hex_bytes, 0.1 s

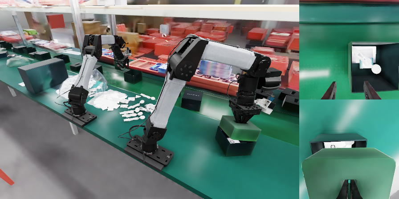R 351 415 496, 3 99 -16, 8 -17 -98, 5. L -198 446 1249, 29 92 28, 80 -8 -59, 45. Camera 545, -1 52 86, 100 1 0

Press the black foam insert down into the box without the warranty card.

8018047FC80380C801D41800800800800800800824
